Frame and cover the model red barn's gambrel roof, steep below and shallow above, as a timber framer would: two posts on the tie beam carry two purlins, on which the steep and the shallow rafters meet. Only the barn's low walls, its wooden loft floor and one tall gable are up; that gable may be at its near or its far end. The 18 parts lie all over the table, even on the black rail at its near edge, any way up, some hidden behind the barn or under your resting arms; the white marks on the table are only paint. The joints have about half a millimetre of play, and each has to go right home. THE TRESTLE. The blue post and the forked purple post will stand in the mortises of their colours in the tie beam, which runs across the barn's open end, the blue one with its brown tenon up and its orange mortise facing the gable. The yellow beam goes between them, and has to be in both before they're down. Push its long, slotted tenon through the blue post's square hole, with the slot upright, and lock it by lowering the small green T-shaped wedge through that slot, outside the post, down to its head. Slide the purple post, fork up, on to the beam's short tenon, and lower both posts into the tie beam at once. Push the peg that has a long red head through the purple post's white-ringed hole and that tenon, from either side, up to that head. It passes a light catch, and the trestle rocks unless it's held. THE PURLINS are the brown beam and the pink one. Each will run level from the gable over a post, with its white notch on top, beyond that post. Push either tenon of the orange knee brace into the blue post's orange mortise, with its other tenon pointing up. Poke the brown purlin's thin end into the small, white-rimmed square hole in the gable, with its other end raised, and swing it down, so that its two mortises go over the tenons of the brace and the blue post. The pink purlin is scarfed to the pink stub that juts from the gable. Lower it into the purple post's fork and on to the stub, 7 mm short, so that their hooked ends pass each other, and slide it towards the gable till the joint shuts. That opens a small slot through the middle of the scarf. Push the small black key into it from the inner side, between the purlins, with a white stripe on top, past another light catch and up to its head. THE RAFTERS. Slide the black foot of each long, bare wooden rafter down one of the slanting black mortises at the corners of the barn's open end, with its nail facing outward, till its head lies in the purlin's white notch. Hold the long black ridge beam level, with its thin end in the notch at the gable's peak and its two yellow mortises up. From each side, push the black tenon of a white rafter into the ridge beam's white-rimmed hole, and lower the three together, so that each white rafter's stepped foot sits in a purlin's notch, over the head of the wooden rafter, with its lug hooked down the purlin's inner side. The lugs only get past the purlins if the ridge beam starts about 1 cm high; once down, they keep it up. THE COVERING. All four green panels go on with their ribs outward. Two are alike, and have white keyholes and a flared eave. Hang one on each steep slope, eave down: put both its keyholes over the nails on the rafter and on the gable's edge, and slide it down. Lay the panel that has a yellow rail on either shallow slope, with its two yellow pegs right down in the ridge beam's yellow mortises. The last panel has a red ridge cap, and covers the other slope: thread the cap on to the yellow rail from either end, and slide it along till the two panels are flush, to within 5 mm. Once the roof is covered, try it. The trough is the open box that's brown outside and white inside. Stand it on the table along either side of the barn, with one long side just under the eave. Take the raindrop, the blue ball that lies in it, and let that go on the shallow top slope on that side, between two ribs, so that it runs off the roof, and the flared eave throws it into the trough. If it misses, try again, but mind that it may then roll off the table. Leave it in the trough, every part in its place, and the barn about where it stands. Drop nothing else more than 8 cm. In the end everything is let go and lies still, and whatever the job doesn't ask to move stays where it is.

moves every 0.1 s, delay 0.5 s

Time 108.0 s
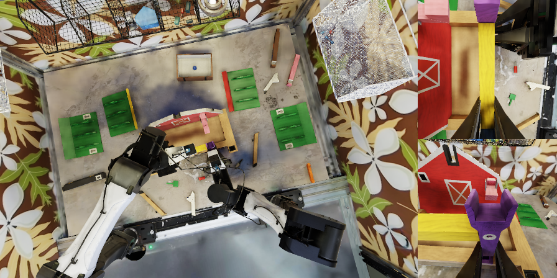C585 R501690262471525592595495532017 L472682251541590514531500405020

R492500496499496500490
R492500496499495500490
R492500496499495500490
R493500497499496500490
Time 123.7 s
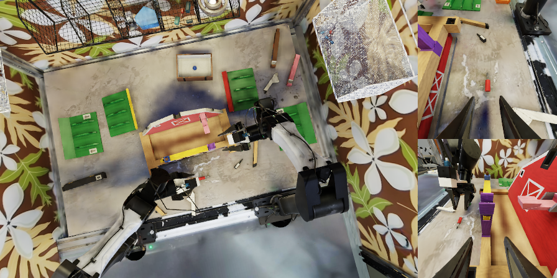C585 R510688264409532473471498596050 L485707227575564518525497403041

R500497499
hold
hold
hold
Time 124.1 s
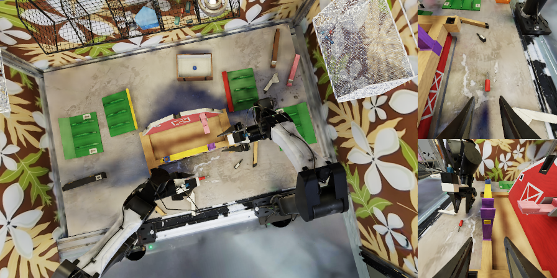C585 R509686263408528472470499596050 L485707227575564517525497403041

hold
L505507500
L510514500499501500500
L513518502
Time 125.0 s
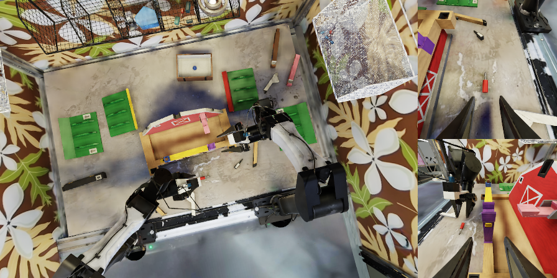C585 R509685263408526471471501596050 L486711226574565514524494403041

L511499511504498498500
L511500511504498498500
L509501510503498499500
L506501509502498500500
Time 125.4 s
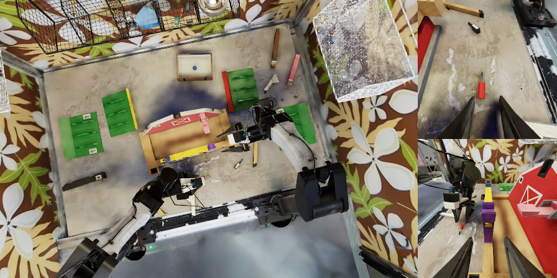C585 R509685263408526471471501596050 L489716225574566512522493403041

L503501507
L502501506
L501501505
L501501505
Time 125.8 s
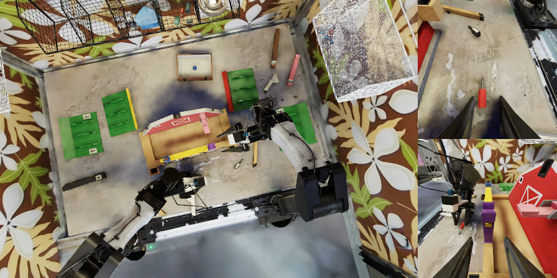C585 R509685263408526471471501596050 L492716226575564513522495403041

L501501505
L501501505
L500501504
L499501502
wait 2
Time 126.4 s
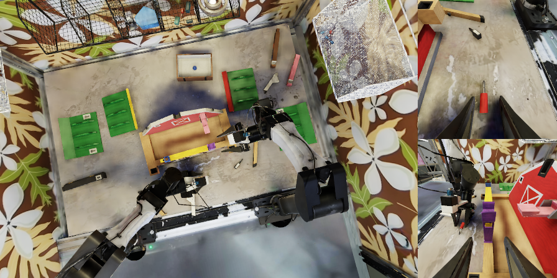C585 R509685263408527471471501596050 L493716227576564514522496403041

hold
L499501500500499500460
L499501500500499500460
L500501499500500500481
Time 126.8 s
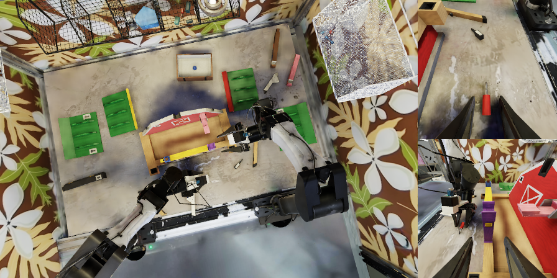C585 R509685263408527471470501596050 L493717228575564515523496403041

L500500498500501500490
L500500498500501500490
L500500498500501500490
L500501498
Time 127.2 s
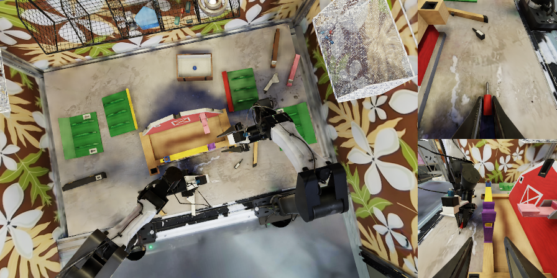C585 R509685263408527471470501596050 L493717229575564516524496403015

L500501498
L500500498
L500500498
L500500498
L500501498
L500501498
L500500498
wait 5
R496503499 L500495499
R492506498 L499490499
R489509496 L499481499
R488513493 L500473501
R488514494 L503468506502492498490
R488513495 L507468510504485497490
R487511495 L508469514505478497490
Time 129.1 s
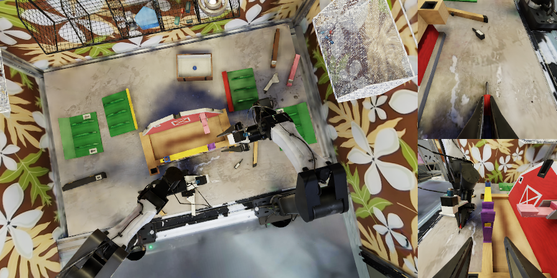C585 R509685263408527472471499596050 L493717228575564516524496403011

R487508495 L504473517504472497490
R486507496 L502473522505468496490
R486507497 L502471525506465495490
R490506498 L502469526506464494490
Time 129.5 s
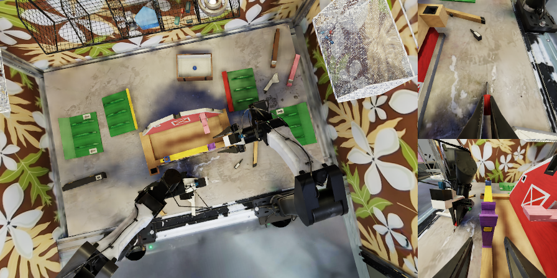C585 R505688262408527472470499595050 L492712226574566516525495403011

R495505499 L502468527507463494490
R498504499 L501467528507463493490
R499504497 L501465528507462493490
R500505496 L501461529508462492490
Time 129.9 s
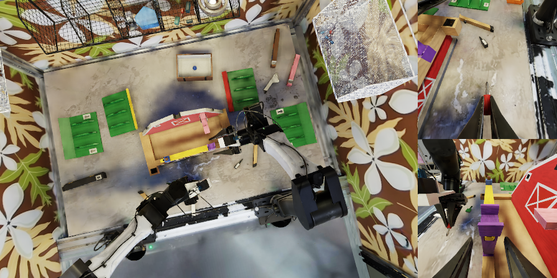C585 R501690260408527471470500595050 L494707225568566530543498410011

R500505496 L501461528508462492490
R500504496 L498465526508462493490
R500502498 L496470524507462494490
R500502498500500500460 L494474522506462495490
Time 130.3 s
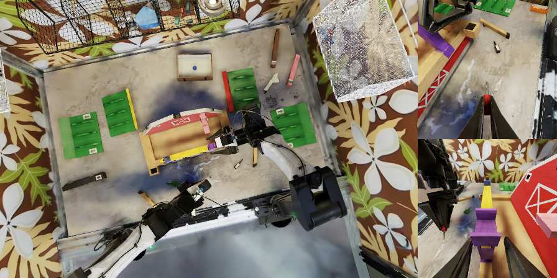C585 R500690261408527472471499596050 L495704226557566549565501424011

R500501499500500501460 L493475520507463496490
R500501499500500500470 L492475519507464496490
R500500500500500500482 L491477517507465496490
R500500500500499500482 L490479515507468496490
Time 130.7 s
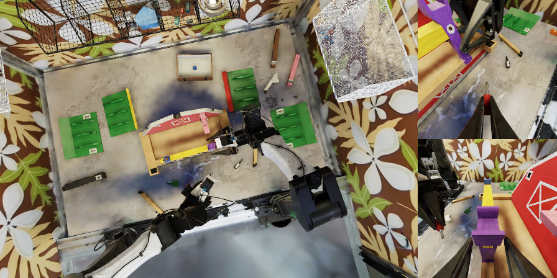C585 R500691260408527472471501596050 L498697230542561567584502445011

R500500500500499500482 L489480513507471497490
L489482512507473498490
L490482511507475498490
L490483510508478498490
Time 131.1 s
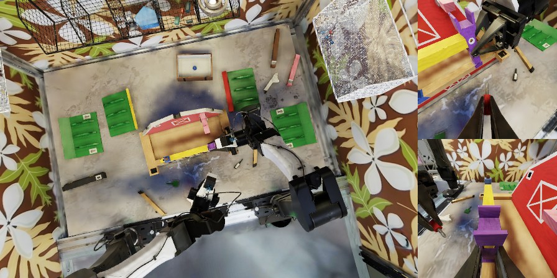C585 R500691260408527472471500596019 L500693233522559578596503471011

L489483508508480499490
L490484508508482499490
L493483508507483499490
L493484507507485499490
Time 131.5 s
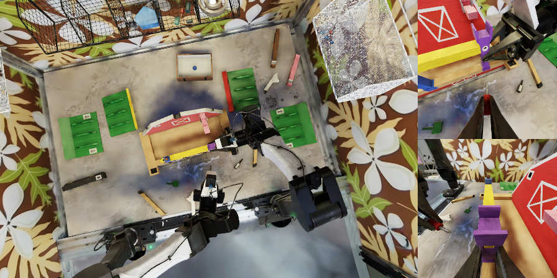C585 R500691260408527472471500596019 L500690235504558581600502494011

L493484507507485500490
L493484507508486500490
L494483507508486501490
L499481514508489501490
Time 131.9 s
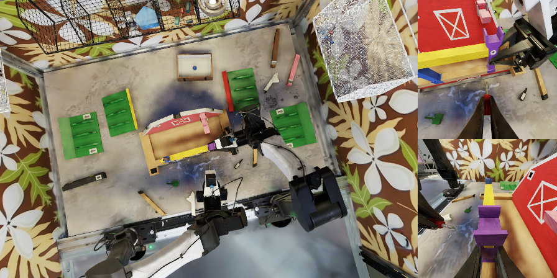C585 R500691260408527472471500596019 L500689236491557582599501510011

L503479520507492501490
L505478523507495501490
L504479523507496502490
L501486522506496503490
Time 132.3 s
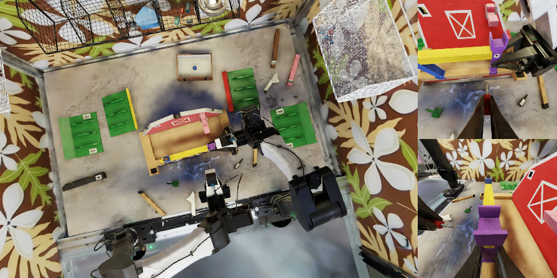C585 R500691260408527472471500596019 L500688237482556581598500522011

L499491520506497504490
L497494517506498504490
L498494517506498503490
L499493517506498502490
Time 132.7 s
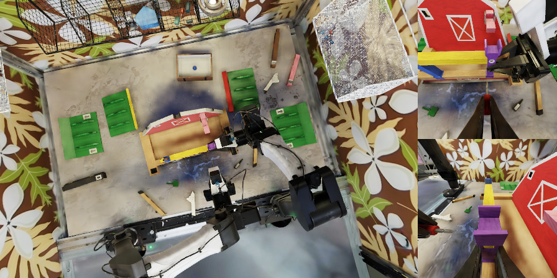C585 R500691260408527471470500596019 L504686240479556580596498527011

L498492517506498502490
L496491518506497502490
L496489516506497501490
L497489513506497501490
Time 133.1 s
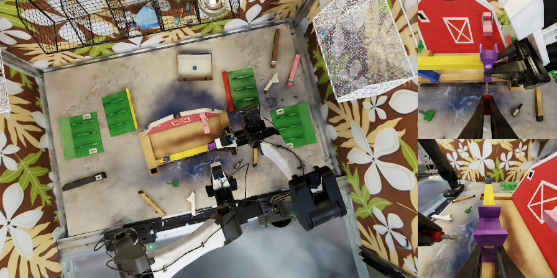C585 R500691260408527471470501596019 L505686243478556580596499527011

L498489511506498501490
L498489510506498501490
L498489510506498501490
L497489510506498501490
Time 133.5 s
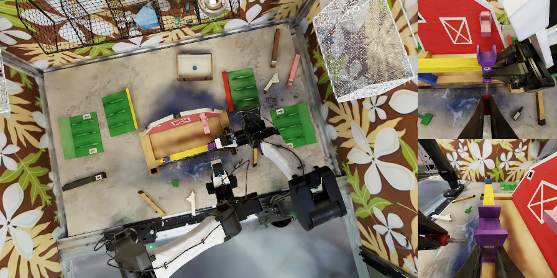C585 R500691260408527471470501596019 L505687245477555580596500527011

L497490509506498501490
L498491507505498501490
L500494504503499500490
L500497502
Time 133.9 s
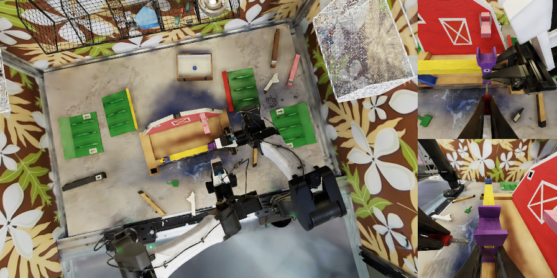C585 R500691260408527471470501596019 L505687246477555580596500527011

hold
hold
hold
hold
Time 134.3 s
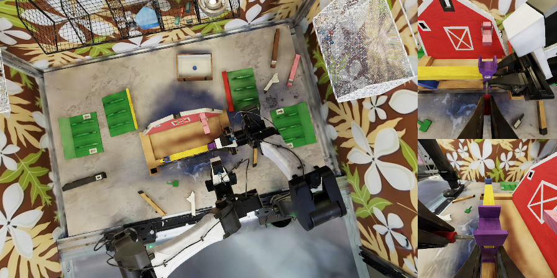C585 R500691260408527471470501596019 L504685248476551582596499529011

hold
hold
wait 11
L502500498
L503500497501499500490
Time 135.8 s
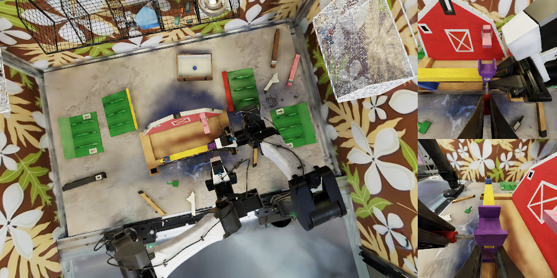C585 R500691260408527471470500596019 L504685248475550583596499529011

L502499500
L501499503
L501499505
L501499506
L500499508
L501499506
L502499504
L502499503
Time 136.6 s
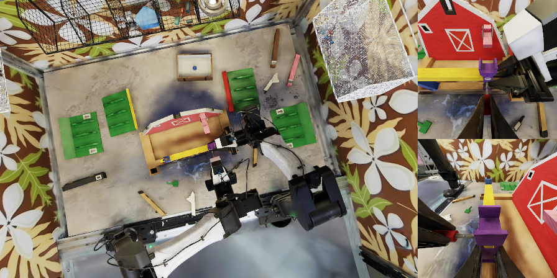C585 R500691260408527471470500596019 L504685248475550583596500529011

L501499502
L501499502
L501500502
L501500502
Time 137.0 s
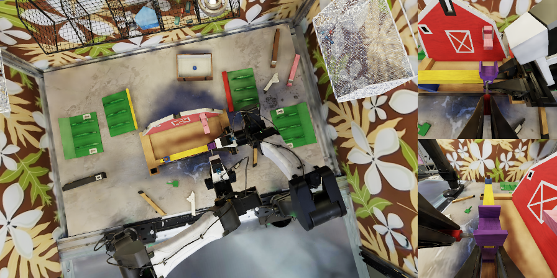C585 R500691260408527471471501596019 L503685250474550583595500530011

hold
hold
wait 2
L500499503
L499499505
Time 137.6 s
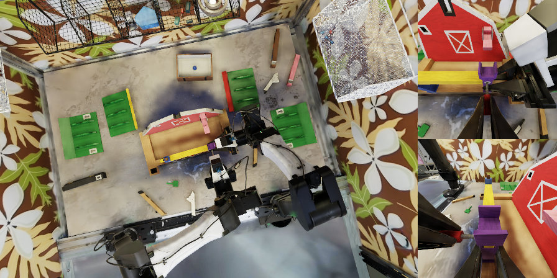C585 R500691260408527471471501596020 L503685250475550583595499530011

L498499508
L497499509
L497499510
L497500509
R500501498499500500490 L497500509
R500502497498500499490 L497500509
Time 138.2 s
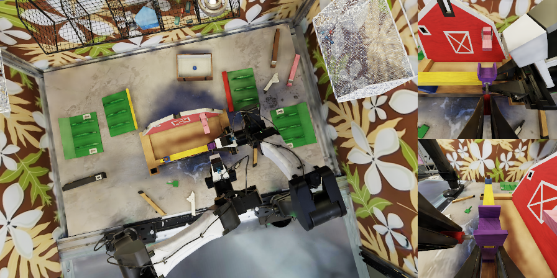C585 R500691260408527471471501596020 L503685251475550583595499530011

R501503495 L496499508501499499490
R501504494496500499490 L496497507502499499490
R501504494496500499490 L496497506503498499490
R501505493496500498490 L494496508504498499490
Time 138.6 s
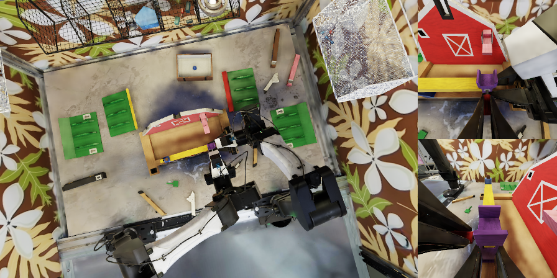C585 R500691260408527471471501596020 L502684254474550583595500530011

R501505491495499498490 L492494510505497499490
R501506491495499498490 L492494511505496499490
R501506491495499498490 L492494510504496499490
R501506491495499498490 L492494510505496498490
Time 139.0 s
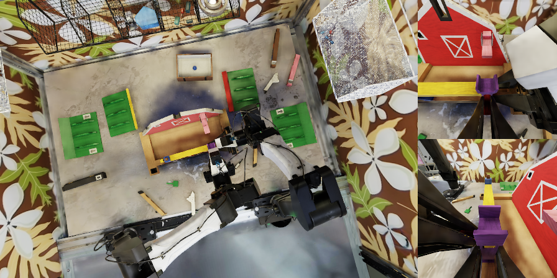C585 R500691260408526472471501596020 L502684255474550583595500530011

R501506491495499498490 L492494510505496498490
R501506491495499498490 L492494510505496499490
R501506491495499498490 L492494510505496499490
R501505491495499498490 L492494510504496498490
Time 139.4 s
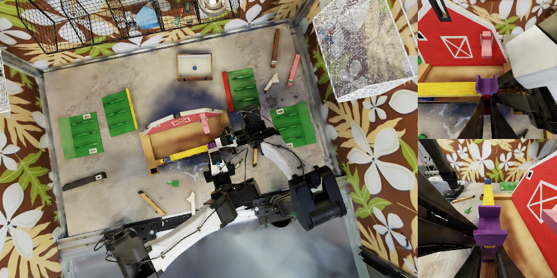C585 R500691260408526472471501596020 L502684255474550583596501530011

R501505492496499498490 L492494510505496498490
R501505492496499498490 L492494510504496499490
R501504494497499499490 L494495508504497499490
R501503496498500499490 L496497505503498499490
R501502498 L497498503502499499490
R501501500500500500490 L499499501501500500490
R501500501 L501500499500500500490
hold
R500500501500500500514 L501500499500500500514
R500500501500500500513 L501500499500500500513
R500500501500500500511 L501500499500500500510
L503501497
R501499502 L503501497
R501499502 L503501497
R501499502 L503501497
R500499503 L502501498
R500499503 L501501499
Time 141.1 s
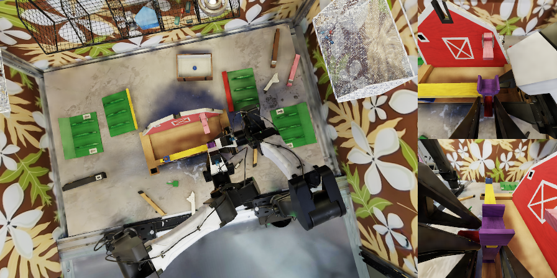C585 R500691260408527471470501596031 L501684256473549583595501530023

R500499503 L501501499
R500498503 L501501499
R500498503 L501501499
R500498502
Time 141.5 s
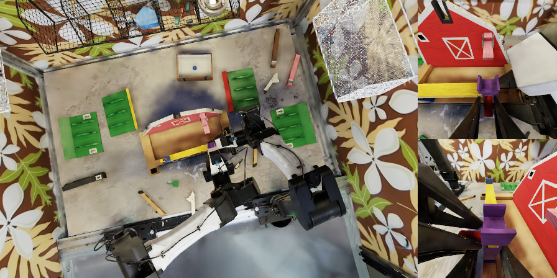C585 R500691259408526471470501595031 L501684256473549583595501530023

R499498502
R499498502
R499498502
R500498502
R499498502
R499498502
R499498501
R500499501
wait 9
R501499501 L503498494
R502498502 L505496490
R503498502 L506494487
R504498501 L505493487
R505500498 L502492488
R506503496497500499500 L498490492502499503500
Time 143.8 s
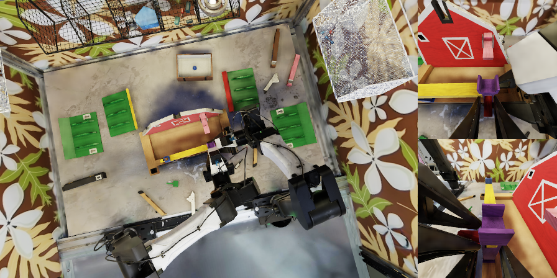C585 R500691260408527471470501595031 L501684256473549583595501530023

R507503496496500499500 L497489492503499503500
R507504496496500499500 L496488492503499504500
R507504496496500498500 L494491490501504506500
R506504496496500498500 L492493489498508507500
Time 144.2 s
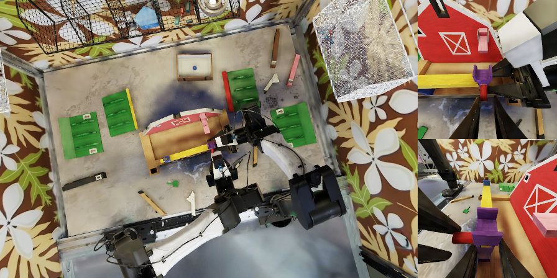C585 R500690261408526472470498595031 L505684251477552582596499528023

R506505496496500498500 L489496487495513509500
R506505496496500498500 L488493485494517510500
R507506497496500498500 L491491485494520509500
R507506497495500498500 L493492485494521509500
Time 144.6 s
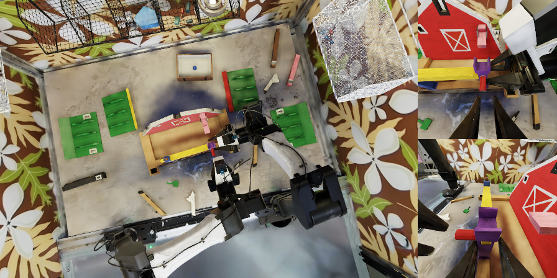C585 R501689262408526472470497595031 L507683247478554581596500526023

R507506497495500498500 L493495485493522510500
R507506497495501498500 L493497486493522510500
R507506497495501498500 L491498487492522510500
R507506497495501499500 L490498488492522510500
